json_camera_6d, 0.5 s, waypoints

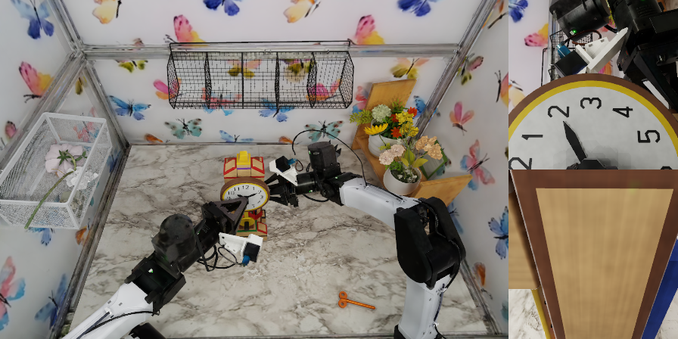R 24 61 832, -96 20 17, -4 -75 66, 31. L -28 77 688, 66 -53 52, -2 68 73, 14. Camera 867, 0 -65 -76
{"right": {"position": [0.024, 0.061, 0.832], "rotation": [-0.261, -0.626, -0.735, -0.040, -0.753, 0.656], "gripper": 0.031}, "left": {"position": [-0.028, 0.077, 0.688], "rotation": [0.748, 0.496, -0.441, -0.023, 0.684, 0.729], "gripper": 0.014}}

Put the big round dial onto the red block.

{"right": {"position": [0.026, 0.060, 0.833], "rotation": [-0.261, -0.631, -0.730, -0.030, -0.751, 0.660], "gripper": 0.016}, "left": {"position": [-0.028, 0.073, 0.678], "rotation": [0.736, 0.511, -0.443, -0.001, 0.656, 0.755], "gripper": 0.000}}
